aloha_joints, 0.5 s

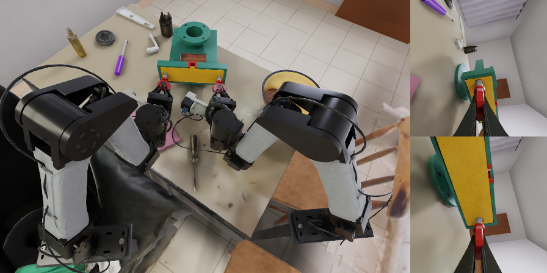R joints 50 131 48 83 56 -79, 397 -53 96, 100 -10 0, -2 -19 98, 10. L joints -36 124 34 88 -30 -79, 413 120 101, 99 -10 -2, 0 -20 98, 10. Camera -26 46 605, 46 -7 -89, -8 -100 4
[-0.620, 2.157, 0.589, 1.544, -0.517, -1.383, 0.11, 0.874, 2.279, 0.839, 1.440, 0.972, -1.377, 0.11]

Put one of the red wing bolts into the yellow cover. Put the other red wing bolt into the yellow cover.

[-0.597, 2.192, 0.655, 1.520, -0.484, -1.377, 0.00, 0.846, 2.285, 0.882, 1.405, 0.949, -1.354, 0.00]
